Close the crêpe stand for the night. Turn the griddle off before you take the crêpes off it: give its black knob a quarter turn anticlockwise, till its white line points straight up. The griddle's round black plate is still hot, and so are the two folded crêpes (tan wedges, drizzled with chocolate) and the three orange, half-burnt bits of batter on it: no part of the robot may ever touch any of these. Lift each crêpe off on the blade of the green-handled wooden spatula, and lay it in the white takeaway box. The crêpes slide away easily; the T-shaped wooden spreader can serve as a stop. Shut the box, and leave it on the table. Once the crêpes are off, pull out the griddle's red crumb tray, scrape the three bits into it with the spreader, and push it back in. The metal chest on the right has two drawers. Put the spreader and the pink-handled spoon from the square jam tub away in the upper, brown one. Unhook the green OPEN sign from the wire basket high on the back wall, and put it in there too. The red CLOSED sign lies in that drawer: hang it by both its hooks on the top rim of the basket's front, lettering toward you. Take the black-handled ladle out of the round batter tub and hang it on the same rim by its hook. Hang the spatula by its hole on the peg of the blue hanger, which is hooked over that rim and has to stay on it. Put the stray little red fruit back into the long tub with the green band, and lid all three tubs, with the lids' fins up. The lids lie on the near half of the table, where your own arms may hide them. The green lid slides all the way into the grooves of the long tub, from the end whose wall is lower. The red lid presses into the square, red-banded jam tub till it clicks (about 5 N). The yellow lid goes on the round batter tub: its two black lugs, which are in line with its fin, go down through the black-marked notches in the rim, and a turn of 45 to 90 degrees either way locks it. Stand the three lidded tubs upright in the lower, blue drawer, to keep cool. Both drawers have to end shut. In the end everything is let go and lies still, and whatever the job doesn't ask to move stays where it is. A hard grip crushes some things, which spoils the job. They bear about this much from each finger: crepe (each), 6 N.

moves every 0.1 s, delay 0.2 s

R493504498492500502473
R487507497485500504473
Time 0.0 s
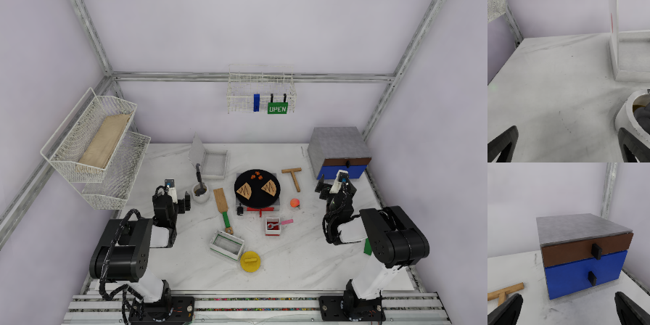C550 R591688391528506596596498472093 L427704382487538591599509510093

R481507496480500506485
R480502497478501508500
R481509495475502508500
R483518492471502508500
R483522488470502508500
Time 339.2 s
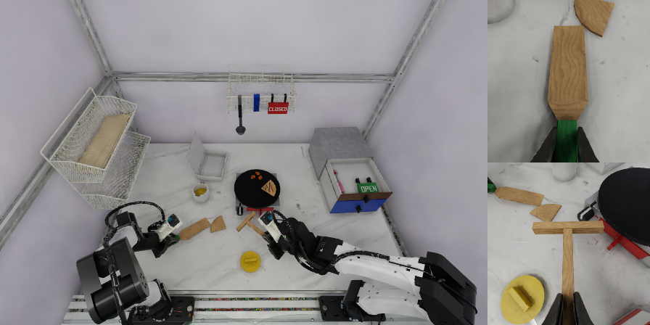C550 R517701335444567549567500575012 L436718338554575538560497420018

L498495512504498504490
L498495512504499504490
L496495510504498503490
L495495509504497503490
L494495509504497502490
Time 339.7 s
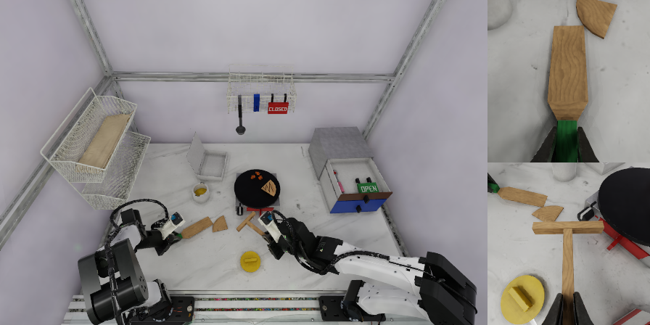C550 R517701335444567549567500575012 L438718340554576537559498420017

L494495509504497502490
L494495509504497502490
L494495509504497502490
L494496509504498502490
L494496508504498502490
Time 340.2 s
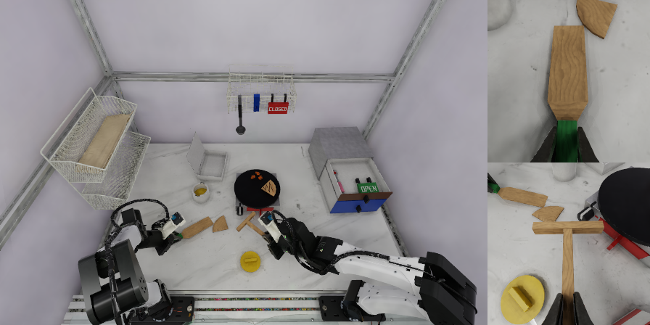C550 R517701335444567549567500575012 L438718340553576537560497420017

L494496508504498502490
L496496507503499501490
L497497505
L498498504
L499498504
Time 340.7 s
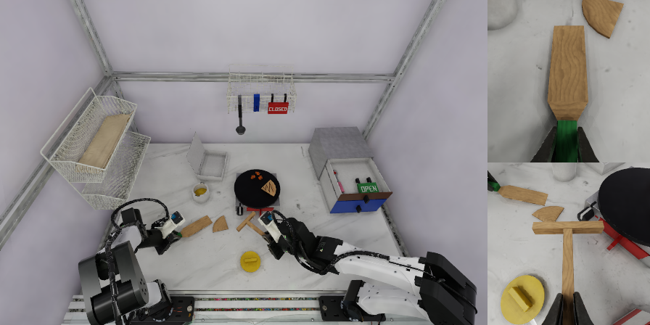C550 R517701335444567549567500575012 L437718341551577539561499421017

L499498503
L499498502
L500498502
L500498502
L500498502
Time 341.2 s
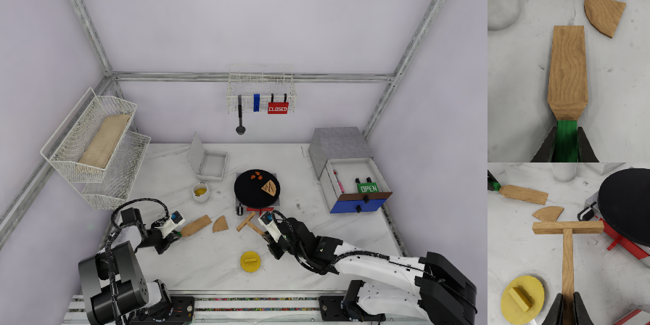C550 R517701335444567550567500575012 L437718341551577540561500421018

L501498501
L501498501
L502498500
L502498500
L502498500
L502499500
R500504497498494496490 L502497495495500502490
R501508493496488492490 L503495490489500505490
R501508495495486490490 L503490491487500508490
R500506497495486490490 L504487492488501509490
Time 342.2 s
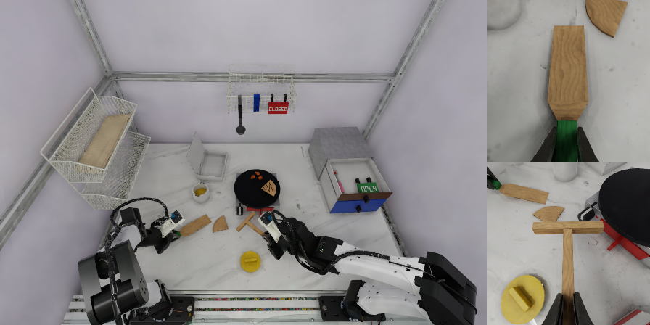C550 R518702335444568548564499577012 L436717342549578538561500421018

R498502499495486491490 L504487493489501508490
R498502499495487491490 L503487494489501508490
R499503499495487491490 L503486495490501508490
R499504499494487491490 L504486495491501508490
R501504498494487491490 L504486494491502508490
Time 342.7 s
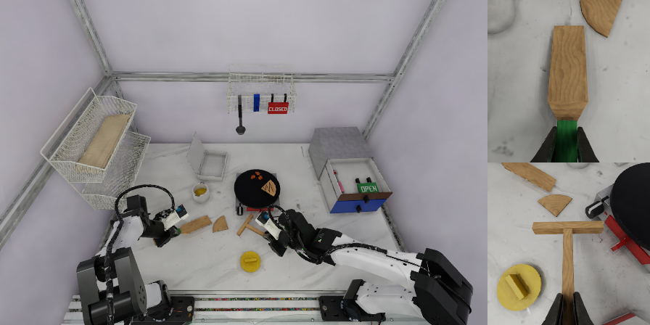C550 R518702336445574538553496584012 L437710342541587528556500417018

R501504498494487491490 L504486494491502508490
R501504497494487491490 L504486496492505508490
R501504497493487490490 L504487497493507507490
R501504497493488490490 L503490499493511507490
R501504497493488490490 L503491501494514506490
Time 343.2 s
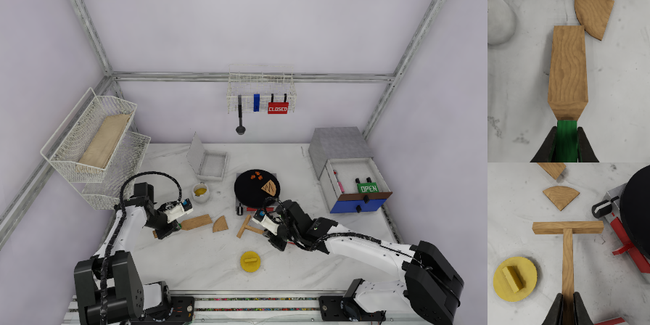C550 R518702337448580529542495590012 L439703344534592521550501414018

R503505496493488491490 L502493504496518506490
R504505496492487490490 L501494505497520505490
R504505496492487490490 L499497506497522504490
R503505496492487491490 L498498507497523503490
R503505495491487491490 L498500507497524503490
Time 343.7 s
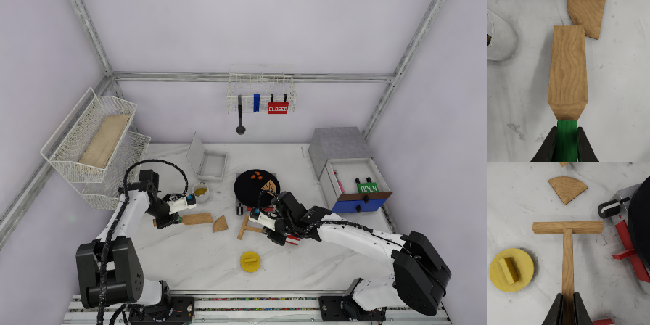C550 R518702340453586521530494595012 L439699349531594513532502405018

R504506494491487490490 L497501506497524502490
R502505497492487491490 L497501506497524502490
R502505498493487491490 L497501507497524502490
R499508502494489493490 L498502508498519501490
R497510504494492495490 L498504508499514501490
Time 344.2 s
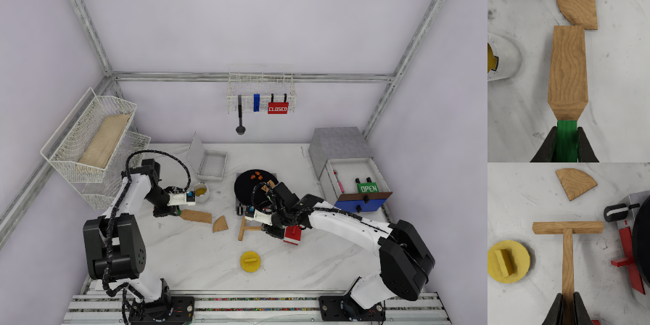C550 R517702342459590513517494598012 L437699356530595504504503400018

R496511504494494497490 L499505506499510500490
R497510504494496497490 L500504504498507500490
R499509500494497498490 L500505500497505500490
R500510497493498498490 L501506495496503500490
R502512494493498497490 L501508492495501499490
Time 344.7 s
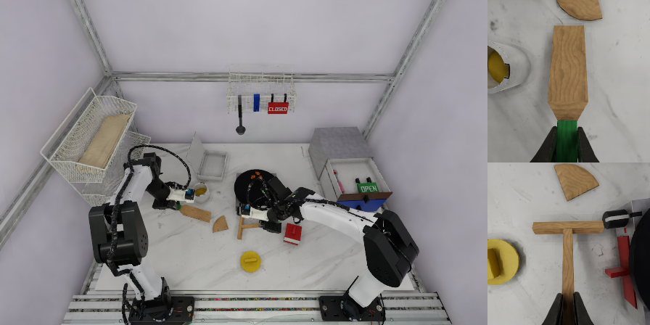C550 R515705347461592510511494599012 L436700362530595503491506401018

R503513494492498497490 L500509491494500499490
R503514494492499497490 L500510490494500499490
R503512495493499498490 L500510490494500499490
R502509494494499498490 L501508490495500499490
R502506494494499499490 L502507490495500499490
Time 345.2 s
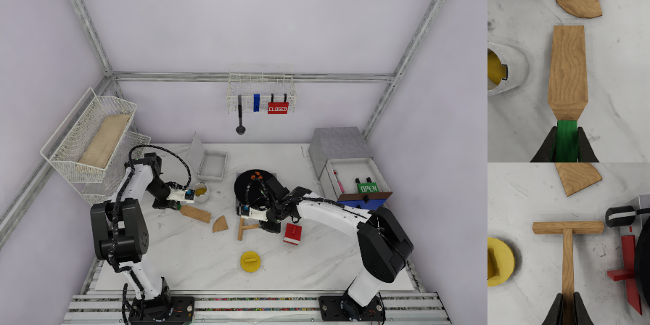C550 R516708347463593508511496599012 L435701362530595501490504401018

R502506493494499498490 L502507490495500499490
R502506493494499498490 L502507490495500499490
R502506493494499498490 L502507490495500499490
R502505494494499499490 L502506491495500499490
R502502495496499499490 L501504493496500499490
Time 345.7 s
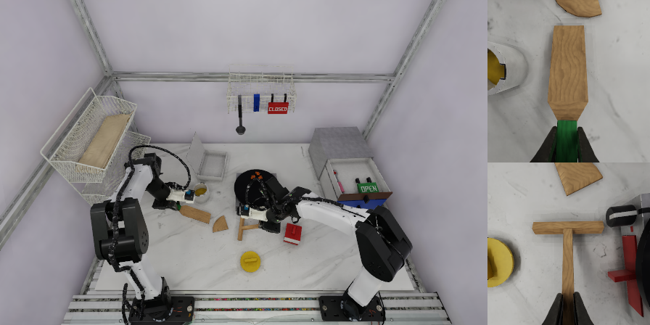C550 R516709346463593507511497599012 L435702361530595500490503401018

R501500497 L501502495
R500499498 L501500497
L501500498
hold
hold
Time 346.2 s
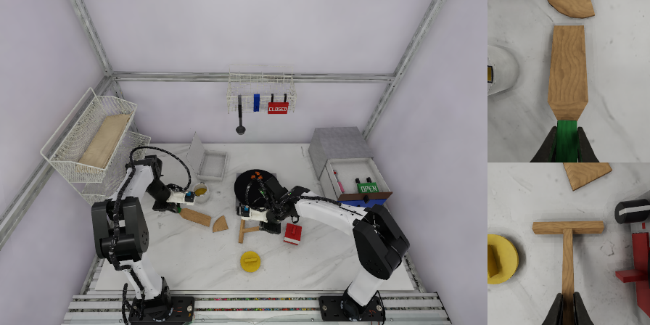C550 R516709345464593503510501599012 L436703360531595497490500401018

hold
R500503502 L500502501501500500490
R500506503 L500505502502500501490
R500507503 L502507501502499500490
R500507503 L503507502502499499490
R499506503 L505504504503499498490
R500506503 L507502505503499497490
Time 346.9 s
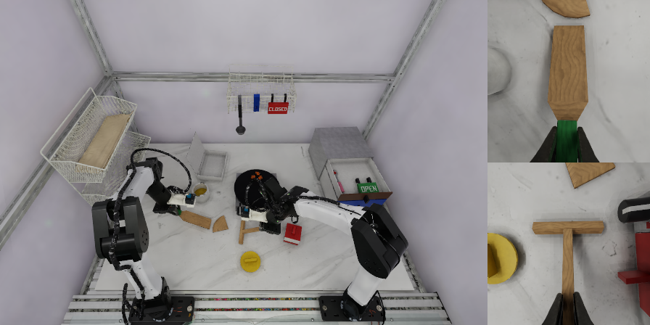C550 R516711345465594502510501600012 L436706358531595495490498401018

R501506502 L509503505503500497490
R501506501 L510503505503500496490
R502505500 L510503506503500496490
R502505500 L510504507503500495490
R502506499 L511504507502500494490
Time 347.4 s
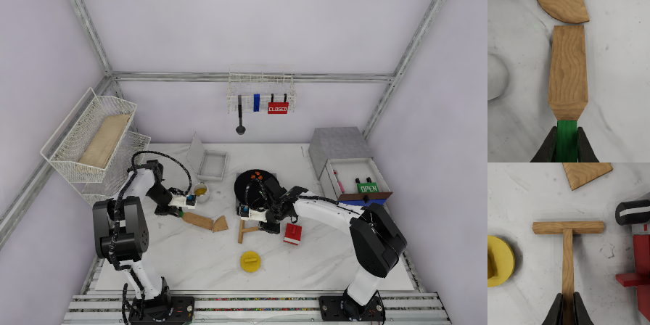C550 R515711346464593503509500600012 L438707357535593495490499401018

R502505499 L512505507502500494490
R502503499 L513506507502500493490
L513506506502500493490
L513506506502500493490
L512505506502500494490
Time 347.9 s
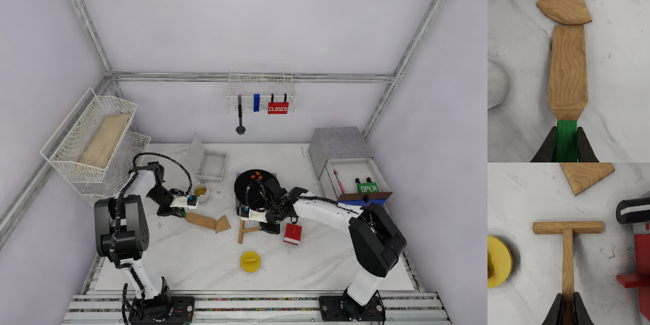C550 R516712346464593503510500600012 L440709358541591495490499400018

L512505506502500494490
L512505506502500494490
L512505506501500493490
L512505506501501493490
L511506505501501494490
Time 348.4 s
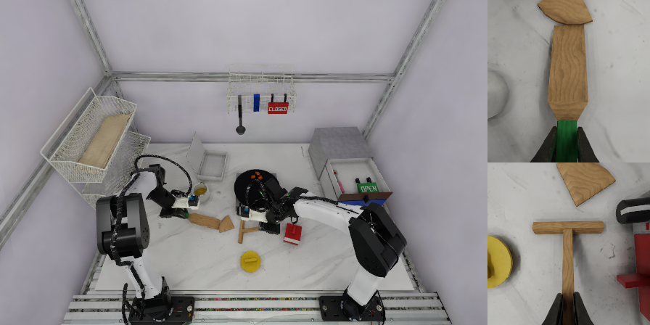C550 R516712346464593503510500600012 L443711358547588495491499400018

L509506504501501496490
L507504504501501497490
L506503504
L505502504
L504501504
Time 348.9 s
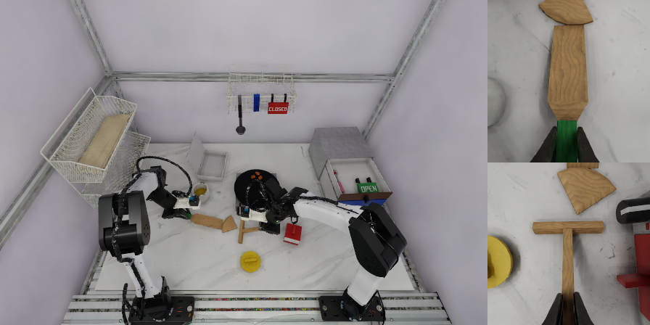C550 R516712346464593503510500600012 L445712358551586494491498400018

L504501504
L504501504
L503501504
L502501503
L500500502
hold
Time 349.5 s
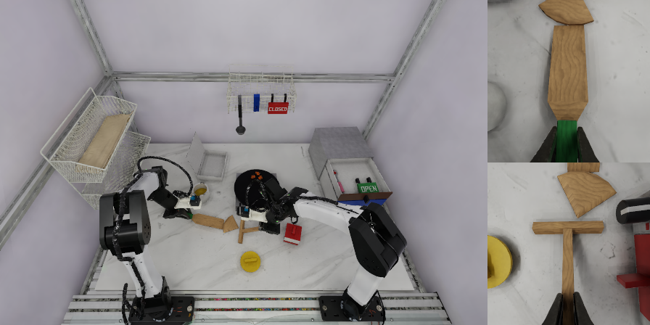C550 R516712346463593503510500600012 L446713359552585494490499400018

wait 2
L501502502502499499490
L502503504503499498490
L503504503502499497490
L504504501
L506504500501499498490
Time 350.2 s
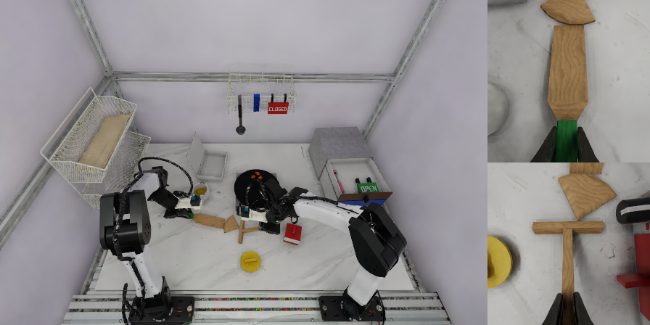C550 R516712346463593503510500600012 L447713359553585495490501400018

L508504499500499498490
L507504498
L509504497499500498490
L511504496
L510503496
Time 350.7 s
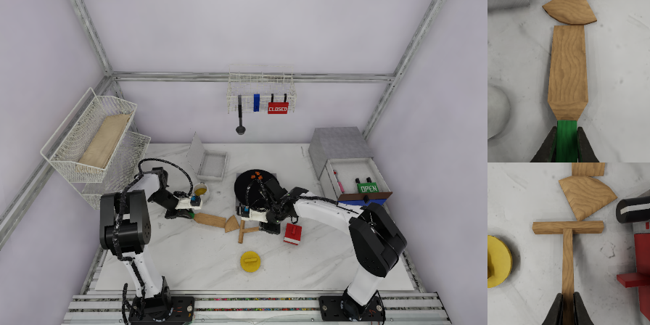C550 R516712346464593503510501599012 L447714360555584497490502400018

L510503496
L509503496
L509503496
L509503496
L509502496
L509502496
L509502496
L509502496
L509502496
L509502496
L509502496
L509502496
L510501501505504498490
L511500505512508498490
L511499505514509497490
L510499504515508498490
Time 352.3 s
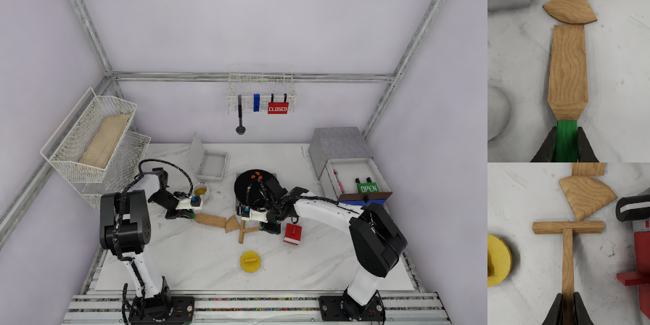C550 R517712346464593503510501599012 L448714360555583498489505401017

L509499502512506498490
R498501501 L509499500510504498490
R498501501 L508500498507502498490
R498501501 L507500496505501498490
R498501501 L507500494503499499490
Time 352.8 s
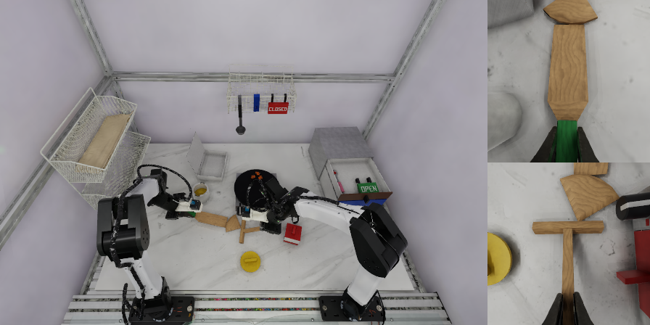C550 R517712346464593503510501599012 L448713361556582506485518403017

R498501501 L507501493502498499490
R498501501 L506501492501497499490
R498501501 L506501492500496499490
R498501501 L506502491499496499490
R498501501 L506502491499496499490
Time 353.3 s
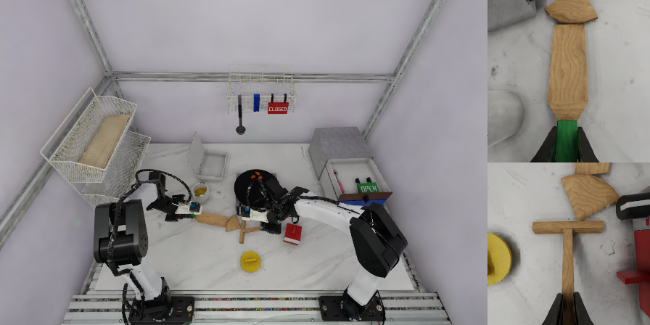C550 R517712346464593503510501599012 L448713360556582512488522403017

R498501501 L505501490498496499490
R498501501 L504501490498495499490
R498501501 L500499492499494501490
R498500501 L498498492500494502490
R498500501 L497497493500494502490
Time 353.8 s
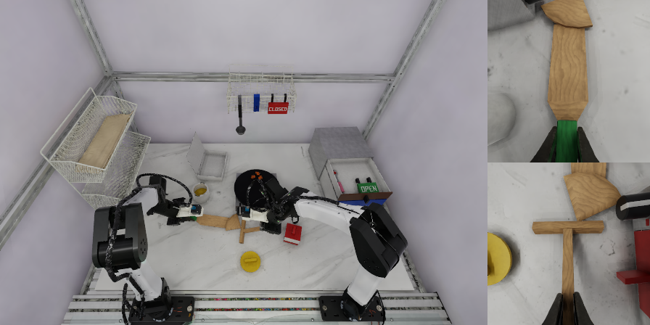C550 R517712346464593503510501599012 L450714357558580513494520402017

R498500501 L496497493500494502490
L496497492500494502490
L496497491501494502490
L496497494501495502490
L495497497501497502490
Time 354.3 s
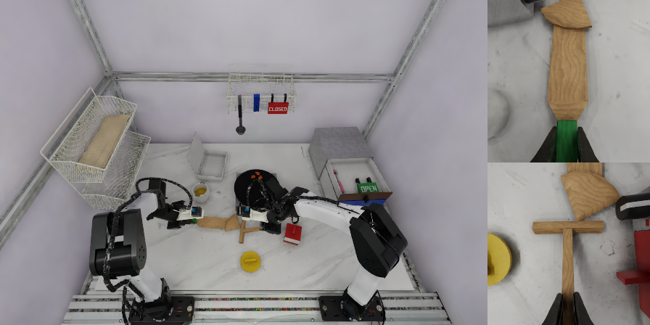C550 R517712346464593503510500599012 L451714354557580515499520402017

L495497500501498502490
L496497500501498502490
L496497500501498502490
L496497500
L496497500
L497498500
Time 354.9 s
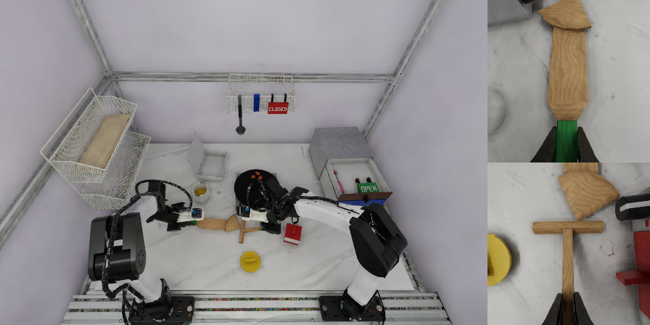C550 R517712346464593503510500599012 L451714353557581516500520402017

L498499500
hold
hold
hold
L503500499497499499490
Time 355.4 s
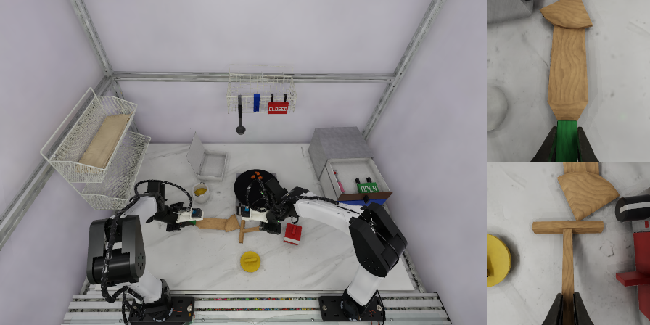C550 R516712346464593503510500599012 L450714353556581517501520402017

L507501498493498498490
L511502498491499497490
L513502500489500496490
L515503503488501495490
L514504504488501495490
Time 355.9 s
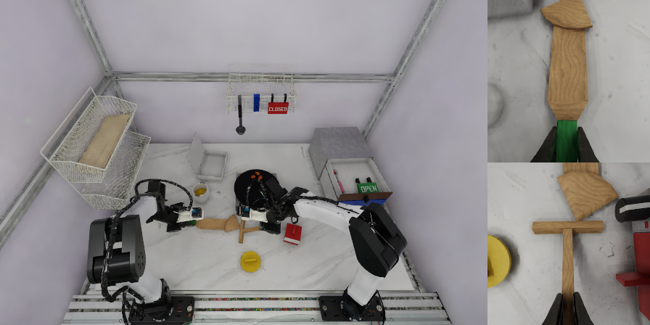C550 R516712346464593503510500599012 L451714352556582514503515401017

L514504505489501494490
L514504505491502494490
L512503503493502495490
L513503502495502495490
L513503502496502495490
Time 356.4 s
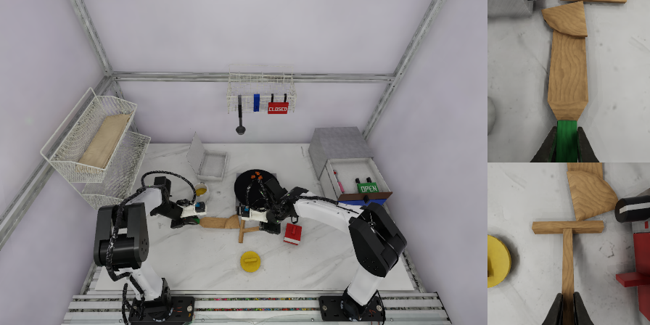C550 R516712346464593503510500599012 L454715355559581506503505400017

L512503502497502495490
L512503502497502494490
L513503502498503494490
L514504502498503494490
L514504501498503495490
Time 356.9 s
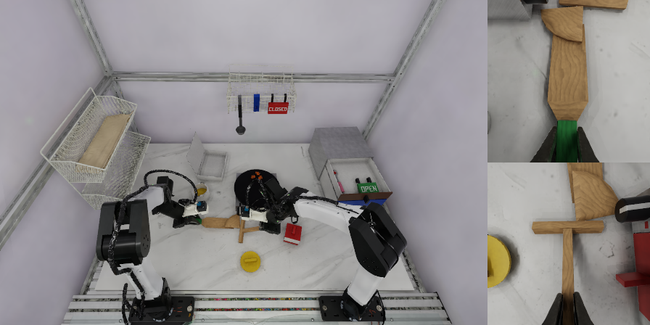C550 R516712346464593503510500599012 L455716355561579503503502400017

L512503501499503496490
L510502501499502496490
L508502501499502496490
L507502501498502497490
L508502500498502496490
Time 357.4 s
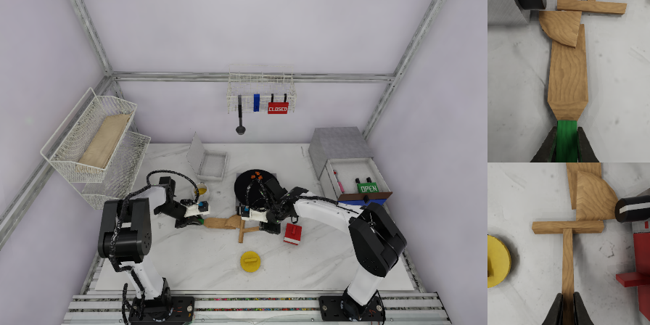C550 R516712346464593503510500599012 L457717355562579503502502400017

L508502500498502496490
L506501500499502497490
L504500501
L502499501
L501499501
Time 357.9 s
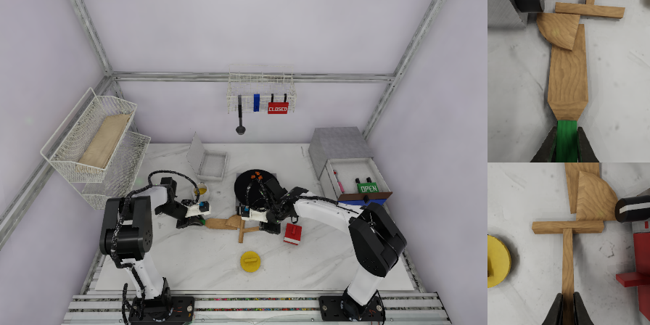C550 R516712346464593503510500599012 L459718355564577500501499400017

hold
hold
hold
hold
hold
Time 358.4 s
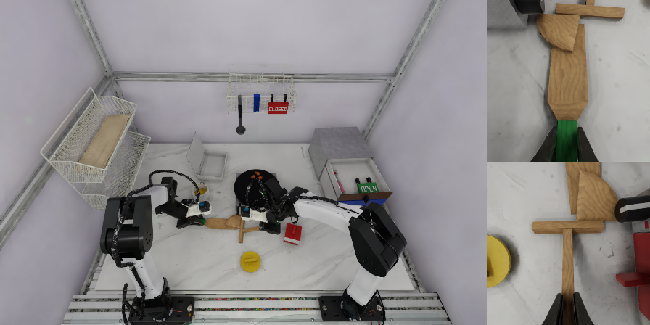C550 R516712346464593503510500599012 L459718355564577500500500400017

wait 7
L502500500
L503500501
L504501501
L505501502
L506502503
L506502504
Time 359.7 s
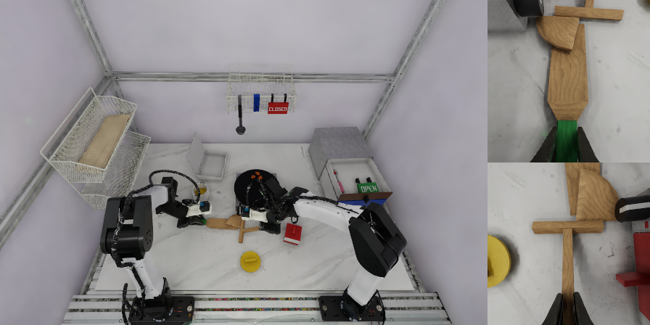C550 R516712346464593503510500599012 L460718355564576500499500400017

L504501504
L502501504
L501500504
L501500504
R502499499 L501500504
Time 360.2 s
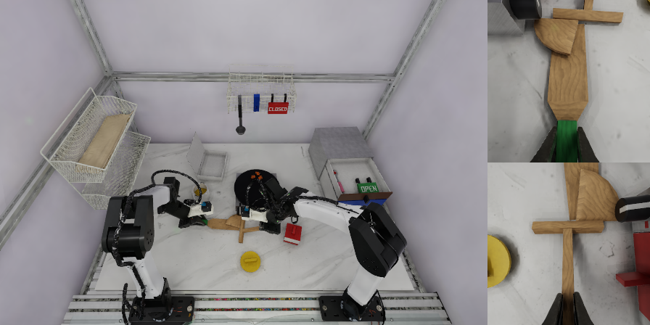C550 R516712346464593503510500599012 L461718355565576499499499400017

R505498499 L501500503
R507496498 L501500502
R508495497
R510491495499500502490
R512487494
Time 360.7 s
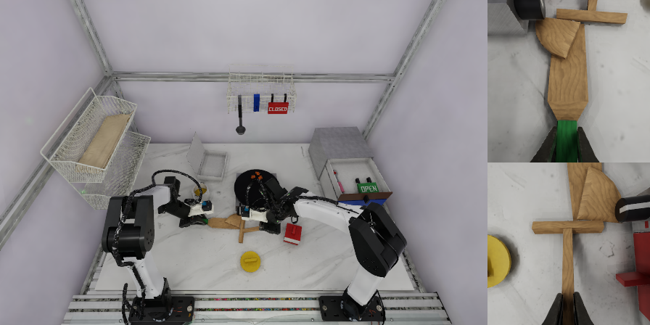C550 R516712346464593503510500599012 L461718356565576500500500400017

R513484494500500503490
R510481494501499505490
R509476494502499507490
R507473494502498508490
R506473494501498509490
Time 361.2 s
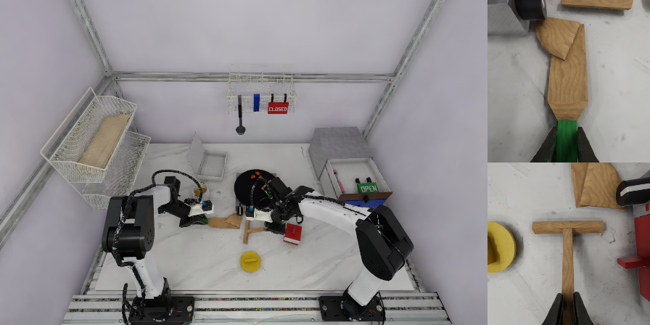C550 R522709345466594503512502599012 L461718356565576500500500400017

R502477494501498509490
R501481493500498508490
R500483493500497508490
R500484493500497508490
R500483494501498508490
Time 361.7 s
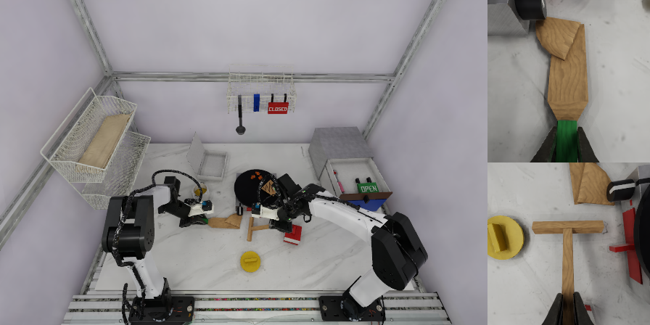C550 R525703344463593504512501599012 L461718356565576500500500400017

R499483494501498508490
R499483494501498508490
R497486496501498508490
R496489496501498508490
R495491497501498507490
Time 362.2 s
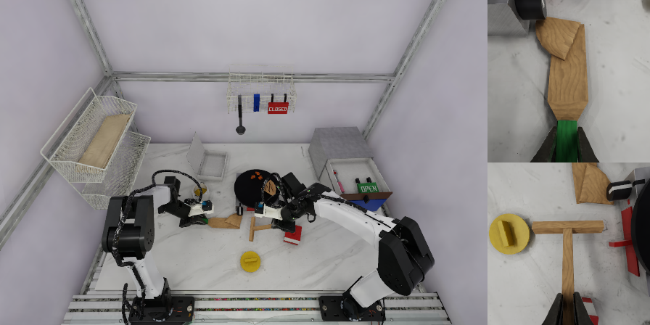C550 R527700343461592504512501599012 L461718356565576500500500400017

R495491497501498507490
R495490498501498507490
R495490498501498507490
R495491499501498506490
R495494500501498504490
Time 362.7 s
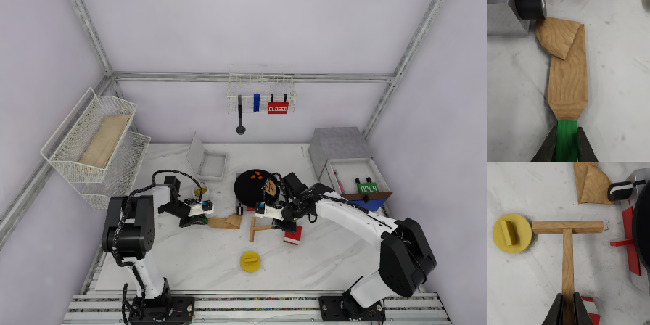C550 R527699342459591503511502599012 L461718356565576500500500400017

R496498501501499503490
R498500502
R499500502
hold
hold
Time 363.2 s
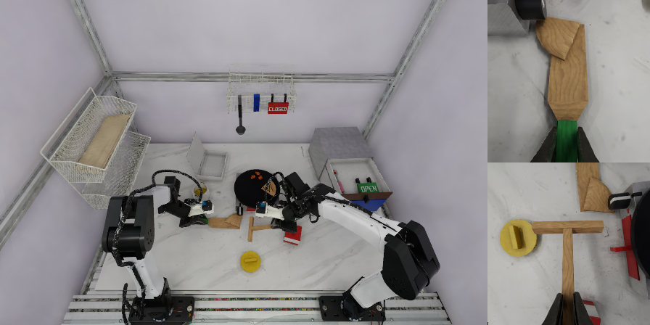C550 R525698342455589503510502599012 L461718356565576500500500400017

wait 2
L500500503500501499490
L501500505
L501500508
L501501510
L501502510499500498490
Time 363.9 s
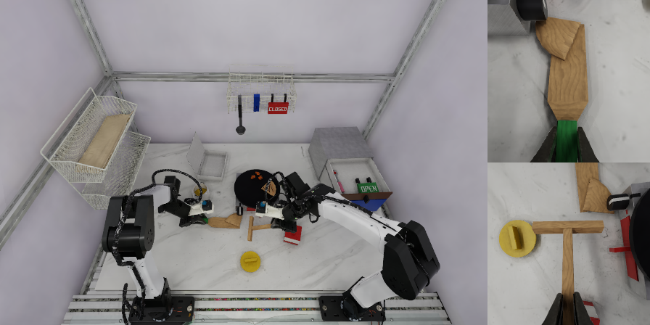C550 R525698342455589503510502600012 L461718357564576500500501400017

L501501510
L501501510
L502500511
L502501509500501498490
L502501508
